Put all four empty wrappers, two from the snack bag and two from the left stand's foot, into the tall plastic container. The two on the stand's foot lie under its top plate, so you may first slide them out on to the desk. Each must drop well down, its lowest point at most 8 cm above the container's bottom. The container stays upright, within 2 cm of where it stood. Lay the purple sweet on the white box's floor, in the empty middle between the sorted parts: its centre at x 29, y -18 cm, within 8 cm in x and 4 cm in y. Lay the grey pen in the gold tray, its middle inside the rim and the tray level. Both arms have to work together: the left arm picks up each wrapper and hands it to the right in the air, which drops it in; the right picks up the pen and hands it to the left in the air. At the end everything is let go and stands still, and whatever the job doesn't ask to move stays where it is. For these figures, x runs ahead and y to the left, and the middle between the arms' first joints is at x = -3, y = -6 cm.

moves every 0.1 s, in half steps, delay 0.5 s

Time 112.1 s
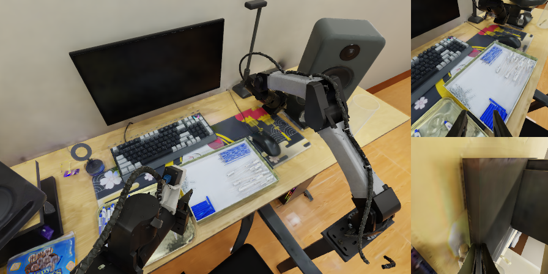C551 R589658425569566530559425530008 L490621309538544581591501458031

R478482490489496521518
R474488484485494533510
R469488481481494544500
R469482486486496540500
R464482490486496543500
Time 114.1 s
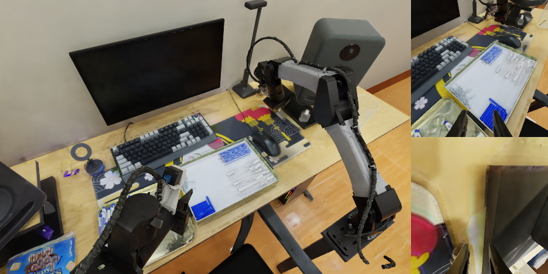C551 R583657423540590519579456544025 L490621309538544581591501458031

R516498508503502495500
R516498508503502495500
R511500508
R506500506
R502500505
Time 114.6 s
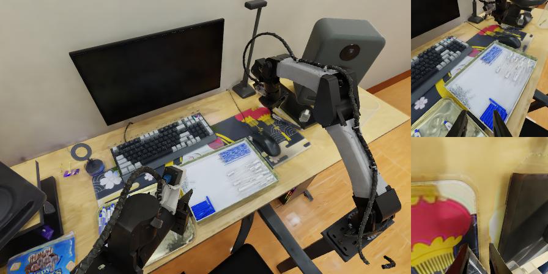C551 R577656421533593519580462547025 L490621309538544581591501458031

R498502504
R498502504
R497504501
R497506501
R498506499
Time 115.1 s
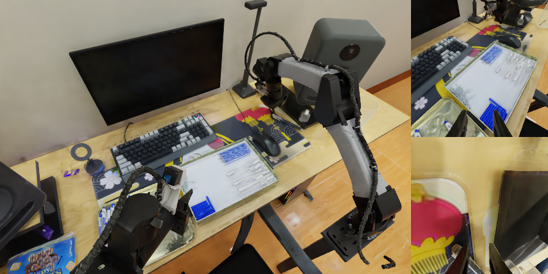C551 R579655422535592520580460545025 L490621309538544581591501458031

R498506499
R499508497
R501508498
R498498490490490502500
R493488483482478504500
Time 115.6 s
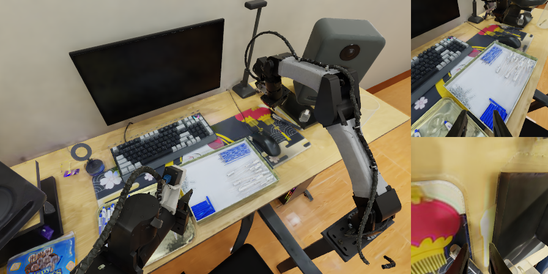C551 R579654423535591521580459545025 L490621309538544581591501458031

R490492472476470507500
R488498464472468510500
R491504461472470510500
R493500462475472509500
R494494465477476508500
R493488467482476508500
R492484468482478508500
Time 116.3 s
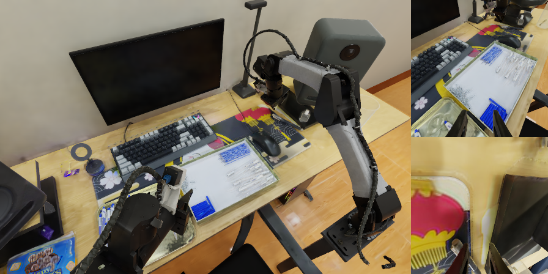C551 R577654421532593518575464556025 L490621309538544581591501458031

R493484471484482509500
R493480478490486510500
R495478484494492508500
R497478485496496507500
R497476489499498506500
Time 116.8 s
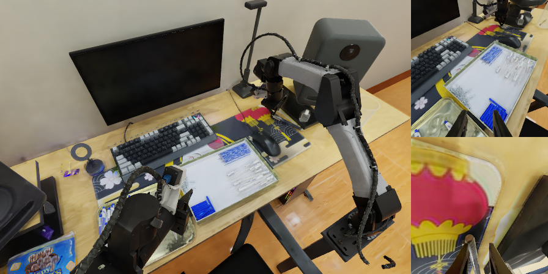C551 R576657416528596510566474571025 L490621309538544581591501458031

R498476490499498506500
R498476492499498506500
R497478496
R500486496
R501496494
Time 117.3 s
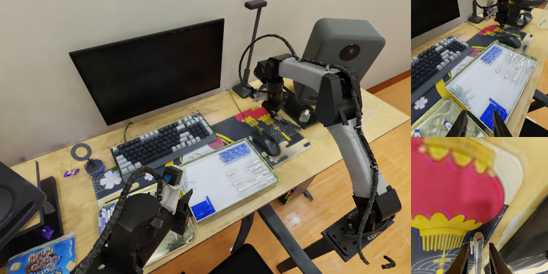C551 R576658415526596507562478575025 L490621309538544581591501458031

R501502494
R500504496
R502504496
hold
hold
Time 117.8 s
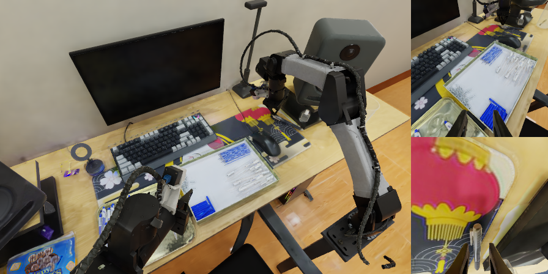C551 R575654415523597508562479575025 L490621309538544581591501458031

hold
hold
R502506501500502500500
R506512501500504500500
R508516502
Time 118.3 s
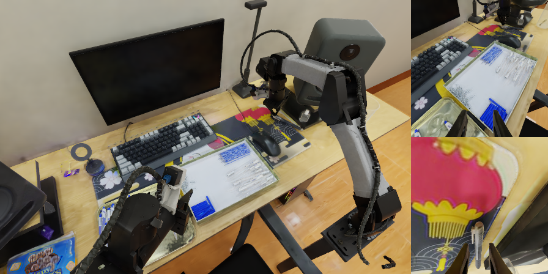C551 R576654414524597507562479576025 L490621309538544581591501458031

R509518505502506501500
R503516511504506502500
R499516511505504503500
R496518512505504503500
R497520510
R496516512505504503500
R496516512504504502500
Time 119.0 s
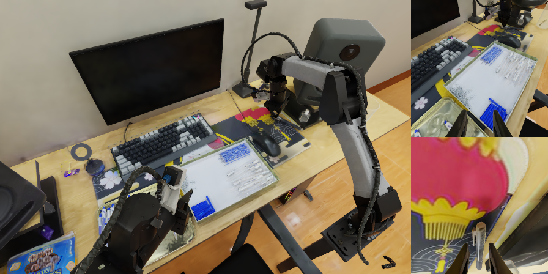C551 R578657413525597505563481576025 L490621309538544581591501458031

R497514510
R497512510
R497512510
R497512510
R497514510504504502496
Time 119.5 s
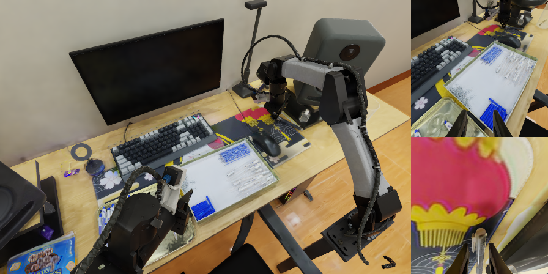C551 R577659413524597505563480575025 L490621309538544581591501458031

R498516508
R499516506
R499516502
R501516498498502499485
R502514496496500498485
R501514494496500498494
R501514494
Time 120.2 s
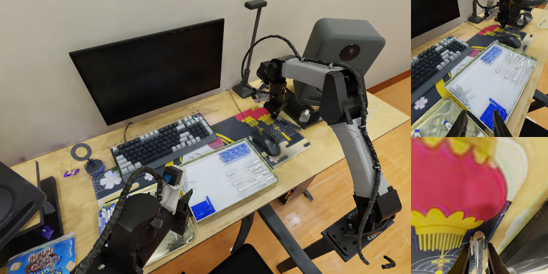C551 R577659414523597507564479574022 L490621309538544581591501458031

R501514494
R501514494
R501514494
R501514494
R499508493
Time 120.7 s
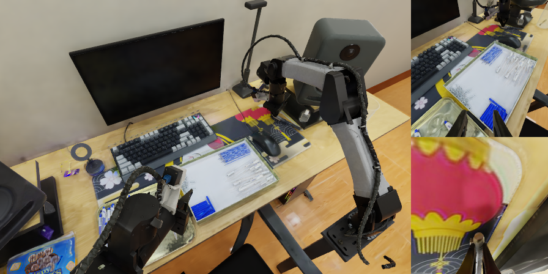C551 R577659415523597508564479574010 L490621309538544581591501458031

R498502492
R496496491
R495492488
R488484484
R482478479
R476470473
R470464471
R468456471
R468450476
R475450487
R484450496505500503500
R492454502507500504500
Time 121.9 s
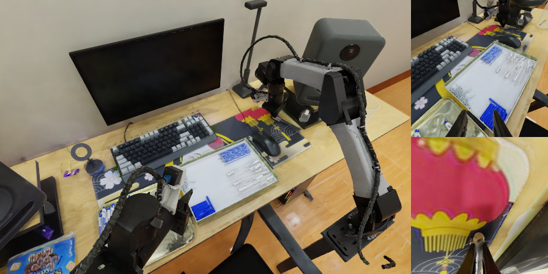C551 R574659411525597505564479574010 L490621309538544581591501458031

R495456504507500504500
R495458504507500504500
R495458504507500504500
R494458506508500502500
R494460506508500502500
